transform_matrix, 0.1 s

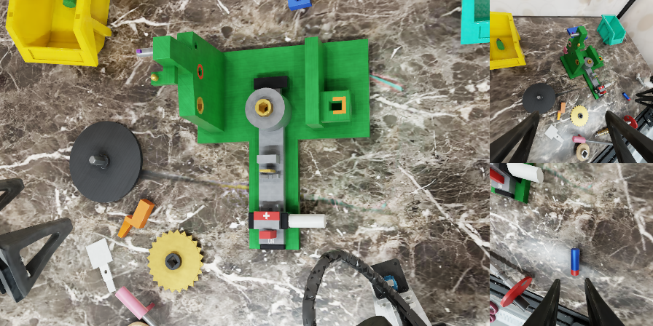R 156 -163 60, 21 22 -95, 33 -93 -14, 35. L 284 205 206, 52 -48 -71, -42 -87 28, 94. Camera 299 -189 692, 7 32 -95, 3 -95 -32
right matrix: 0.919 0.333 0.211 0.156 0.288 -0.932 0.218 -0.163 0.269 -0.139 -0.953 0.060; gripper: 0.035
left matrix: 0.746 -0.415 0.521 0.284 -0.150 -0.867 -0.476 0.205 0.649 0.277 -0.709 0.206; gripper: 0.094

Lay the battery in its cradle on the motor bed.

right matrix: 0.924 0.323 0.205 0.163 0.283 -0.938 0.200 -0.164 0.257 -0.126 -0.958 0.049; gripper: 0.036
